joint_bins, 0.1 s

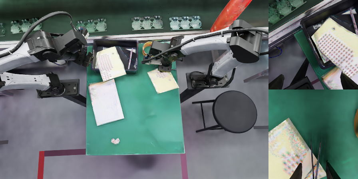R joints 70 91 48 -42 -1 -8, 87 -157 3, 2 10 -99, 98 -19 0, 37. L joints -69 60 59 -70 -15 -36, 117 231 161, 37 -20 -91, -50 -87 -1, 91. Camera -237 4 889, 23 0 -97, -6 -100 -1

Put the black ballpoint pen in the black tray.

128 128 128 128 128 128 102 128 128 128 128 128 128 255
